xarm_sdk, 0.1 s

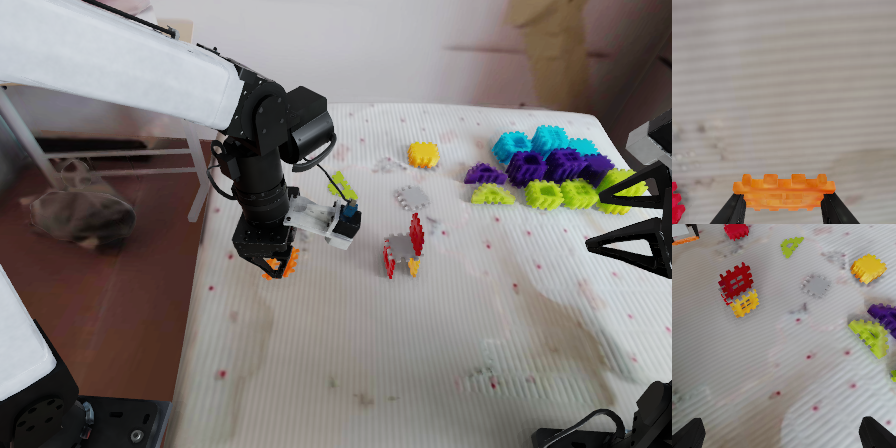R 233 -295 168, 38 66 -64, 87 -50 -1, 94. L 228 103 56, -4 -9 -100, -100 7 3, 47. Camera -99 22 501, 67 1 -75, 5 -100 3
right.set_servo_cartesian([232.7, -294.6, 168.0, -179.4, -49.9, 59.5])
right.set_gripper_position(840)
left.set_servo_cartesian([228.3, 103.1, 56.4, 178.2, -5.4, -93.6])
left.set_gripper_position(422)

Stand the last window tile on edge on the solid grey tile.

right.set_servo_cartesian([232.6, -294.5, 167.7, -179.3, -49.9, 59.4])
right.set_gripper_position(850)
left.set_servo_cartesian([236.9, 65.4, 85.4, 180.2, -22.9, -92.0])
left.set_gripper_position(27)
